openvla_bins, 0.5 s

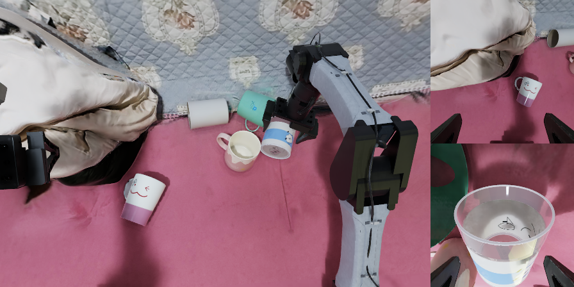R 180 -26 746, -18 59 78, 94 34 -3, 92. L -290 17 417, -2 -9 100, 100 -6 2, 92. Camera 744, 0 -40 -92

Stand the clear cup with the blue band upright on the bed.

124 141 145 119 125 127 255 128 128 128 128 128 128 255
